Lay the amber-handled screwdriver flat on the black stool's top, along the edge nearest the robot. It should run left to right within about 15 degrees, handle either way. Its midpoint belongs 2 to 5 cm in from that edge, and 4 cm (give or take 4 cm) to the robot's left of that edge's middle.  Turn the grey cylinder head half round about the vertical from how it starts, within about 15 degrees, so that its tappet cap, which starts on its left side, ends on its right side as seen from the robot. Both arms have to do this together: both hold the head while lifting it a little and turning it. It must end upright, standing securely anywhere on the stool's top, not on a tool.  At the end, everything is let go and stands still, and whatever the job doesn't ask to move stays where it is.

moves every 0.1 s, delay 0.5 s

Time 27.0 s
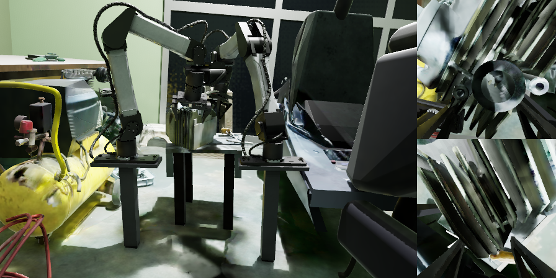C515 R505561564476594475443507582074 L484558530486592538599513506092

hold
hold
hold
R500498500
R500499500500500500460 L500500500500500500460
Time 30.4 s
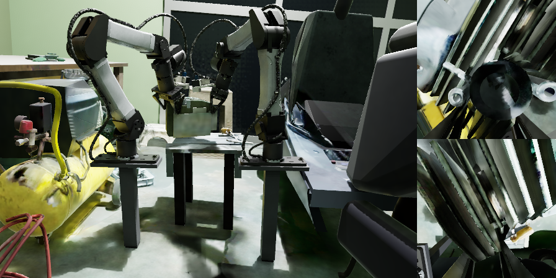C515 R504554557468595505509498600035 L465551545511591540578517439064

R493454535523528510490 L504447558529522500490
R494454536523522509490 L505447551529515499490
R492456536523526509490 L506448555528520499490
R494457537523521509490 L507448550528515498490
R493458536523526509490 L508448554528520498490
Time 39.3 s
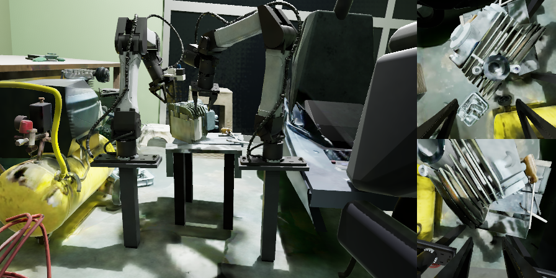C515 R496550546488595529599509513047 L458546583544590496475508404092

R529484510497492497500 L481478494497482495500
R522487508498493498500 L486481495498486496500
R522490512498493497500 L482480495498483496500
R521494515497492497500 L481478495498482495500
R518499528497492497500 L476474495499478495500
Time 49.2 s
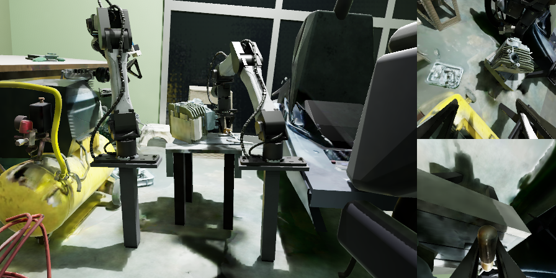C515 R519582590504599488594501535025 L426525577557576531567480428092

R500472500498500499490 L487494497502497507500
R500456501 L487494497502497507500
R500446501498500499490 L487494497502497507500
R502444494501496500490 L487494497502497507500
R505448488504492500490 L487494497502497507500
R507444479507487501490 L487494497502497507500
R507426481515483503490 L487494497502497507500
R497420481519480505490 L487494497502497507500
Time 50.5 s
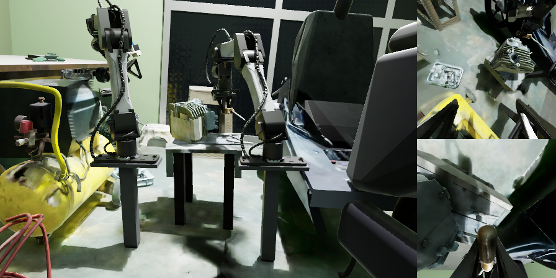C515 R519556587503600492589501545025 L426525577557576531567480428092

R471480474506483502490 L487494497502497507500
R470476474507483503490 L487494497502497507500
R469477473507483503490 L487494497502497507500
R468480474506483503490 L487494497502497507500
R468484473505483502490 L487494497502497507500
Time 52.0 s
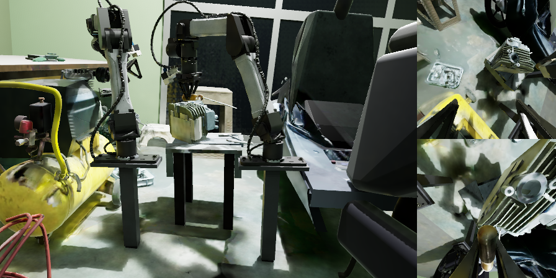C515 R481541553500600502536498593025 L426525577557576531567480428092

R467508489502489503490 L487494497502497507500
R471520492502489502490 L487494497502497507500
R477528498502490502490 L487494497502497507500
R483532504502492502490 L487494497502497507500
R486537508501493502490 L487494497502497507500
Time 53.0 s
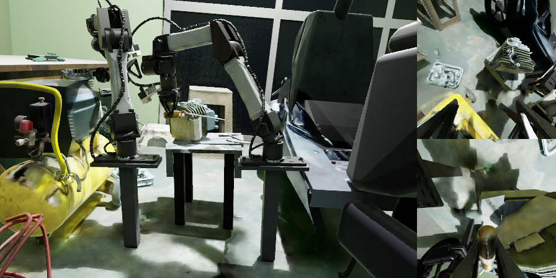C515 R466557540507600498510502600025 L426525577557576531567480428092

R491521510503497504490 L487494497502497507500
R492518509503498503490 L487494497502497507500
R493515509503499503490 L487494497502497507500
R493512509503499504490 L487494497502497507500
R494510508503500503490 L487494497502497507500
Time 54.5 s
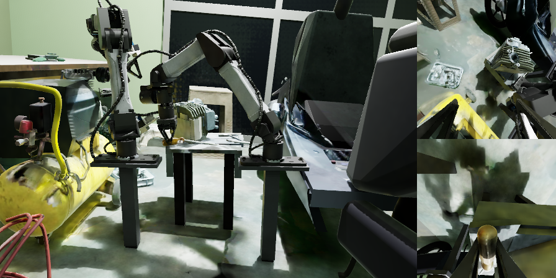C515 R464582541509600497501503600025 L426525577557576531567480428093

R496503507503501503490 L487494497502497507500
R495503507503500503490 L487494497502497507500
R495503507502500503490 L487494497502497507500
R495503507502500503490 L487494497502497507500
R496503507503500502490 L487494497502497507500
R495503506503500502490 L487494497502497507500
R495503507503500503490 L487494497502497507500
R496503507502501503490 L487494497502497507500
R496503507502501503490 L487494497502497507500
R495503507503500503490 L487494497502497507500
R495503506503500502520 L487494497502497507500
R495502506503500502520 L487494497502497507500
R495502507502501503518 L487494497502497507500
R496500507502501502500 L487494497502497507500
R496492506502501502500 L487494497502497507500
R495483505502500502500 L487494497502497507500
R495465503503500503500 L487494497502497507500
R493449502504501505500 L487494497502497507500
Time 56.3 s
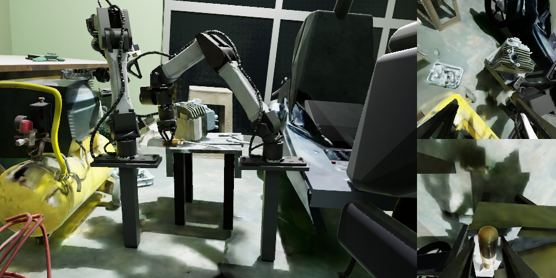C515 R463582541509600497500503600043 L426525577557576531567480428093

R493431498505501507500 L487494497502497507500
R494416493506501509500 L487494497502497507500
R495430494505501509500 L487494497502497507500
R499430492505502509500 L487494497502497507500
R502432490504503507500 L487494497502497507500
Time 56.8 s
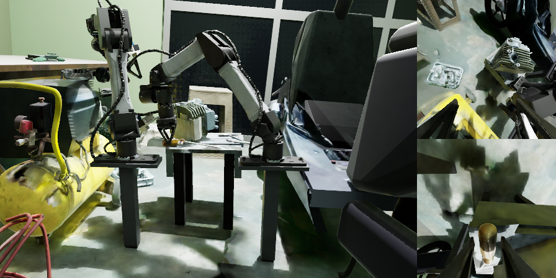C515 R463580541509600497500503600044 L426525577557576531567480428093

R508433490504507508500 L487494497502497507500
R514432489505511511500 L487494497502497507500
R528442489504518512500 L487494497502497507500
R534452491503523513500 L487494497502497507500
R536463492501526512500 L487494497502497507500
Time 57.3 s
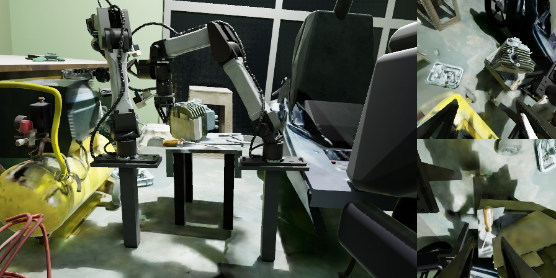C515 R461558540502600501500499600044 L426525577557576531567480428093

R529470497501526513500 L487494497502497507500
R519476500502522512500 L487494497502497507500
R514478500502519512500 L487494497502497507500
R509479501502516512500 L487494497502497507500
R508480502502514512500 L487494497502497507500
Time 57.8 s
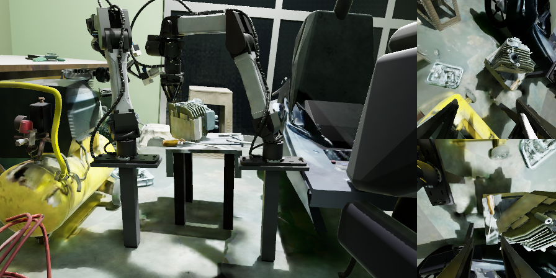C515 R469539534494600505514495599044 L426525577557576531567480428093

R506481503503512511500 L487494497502497507500
R504482503503511511500 L487494497502497507500
R501484503503509510500 L487494497502497507500
R501484504503508509500 L487494497502497507500
R501484504503508509500 L487494497502497507500
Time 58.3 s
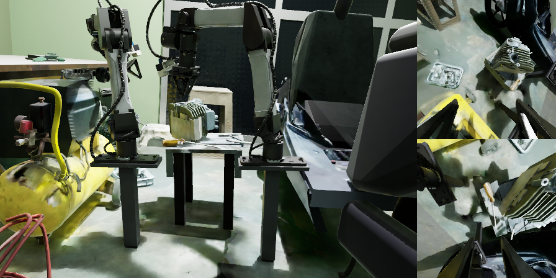C515 R479534532490599507536497593044 L426525577557576531567480428093

R502483503503508509500 L487494497502497507500
R502484503503507509500 L487494497502497507500
R500485503503505509500 L487494497502497507500
R498487504503504508500 L487494497502497507500
R497489504503503507500 L487494497502497507500
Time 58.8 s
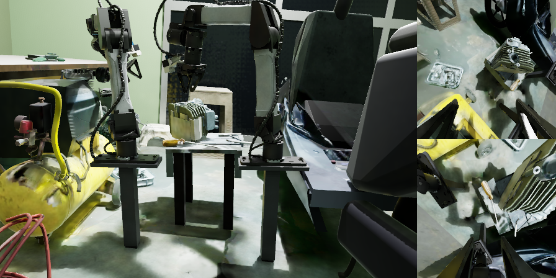C515 R483532532487599508545499589044 L426525577557576531567480428093

R496489504503503507500 L487494497502497507500
R496489504503503507500 L487494497502497507500
R496488504504503507500 L487494497502497507500
R496488504504503507500 L487494497502497507500
R496488504504502507500 L487494497502497507500
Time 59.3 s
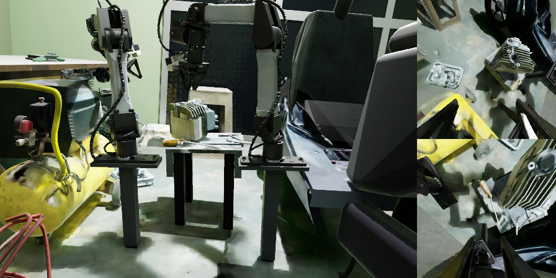C515 R484531531486599509549499587044 L426525577557576531567480428093

R496488505504502507500 L487494497502497507500
R496488505504502507500 L487494497502497507500
R496488504504502507500 L487494497502497507500
R496488504504502507500 L487494497502497507500
R496488504504502507500 L487494497502497507500
R496488504504502507500 L487494497502497507500
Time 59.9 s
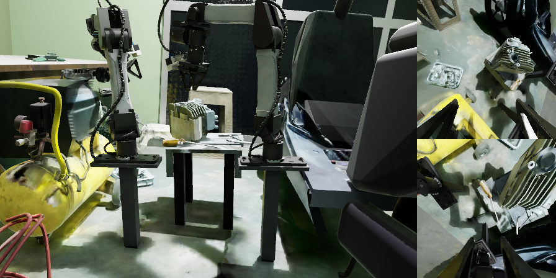C515 R485531531486599509550500587044 L426525577557576531567480428093

R495488505504502507500 L487494497502497507500
R496489504503502506500 L487494497502497507500
R497493504502501505500 L487494497502497507500
R497496503501501503500 L487494497502497507500
R497496503501501503500 L487494497502497507500
R497496502501501503500 L487494497502497507500
R497496502501501503500 L487494497502497507500
R497496502501501503500 L487494497502497507500
R498496502 L487494497502497507500
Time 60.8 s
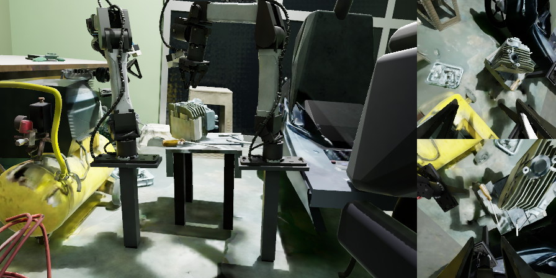C515 R484529532482598511551500586044 L426525577557576531567480428093

done
